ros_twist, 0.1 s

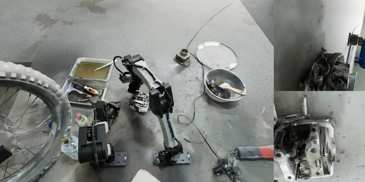R 379 -4 138, 1 -12 -99, 91 -42 6, 93. L 308 119 75, 77 -46 -45, 36 -27 89, 33. Camera -190 20 968, 56 -1 -83, -3 -100 -1

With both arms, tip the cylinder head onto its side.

right_twist: {linear: {x: -0.016, y: 0.008, z: -0.022}, angular: {x: -0.07, y: 0.08, z: 0.06}}
right_gripper: {position: 0.094}
left_twist: {linear: {x: -0.007, y: -0.018, z: -0.019}, angular: {x: -0.06, y: 0.04, z: 0.00}}
left_gripper: {position: 0.032}
